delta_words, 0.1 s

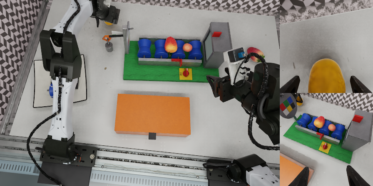R 256 577 268, -29 61 74, 93 0 37, 62. L -134 754 642, 14 87 48, 96 0 -29, 80. Camera 799, 1 94 33, 100 -1 0

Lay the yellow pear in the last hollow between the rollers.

R right 0 open 1 L right 3 down 8 away 2 tipnear 1 ccw 1 open 1
